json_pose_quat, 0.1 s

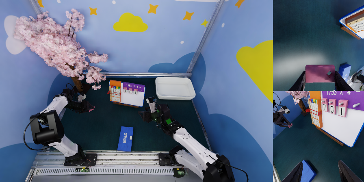R 260 -103 196, 60 68 -42, 58 -74 -35, 61. L 326 298 108, 26 -55 -79, 7 -81 58, 49. Camera -135 -51 894, 63 -1 -78, 0 -100 1
{"right": {"position": [0.260, -0.103, 0.196], "rotation": [0.312, -0.823, -0.186, -0.436], "gripper": 0.061}, "left": {"position": [0.326, 0.298, 0.108], "rotation": [0.300, 0.944, 0.074, 0.112], "gripper": 0.049}}

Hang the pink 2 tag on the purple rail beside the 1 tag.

{"right": {"position": [0.252, -0.025, 0.221], "rotation": [0.429, -0.717, -0.248, -0.490], "gripper": 0.059}, "left": {"position": [0.309, 0.223, 0.144], "rotation": [0.397, 0.910, 0.107, 0.056], "gripper": 0.008}}
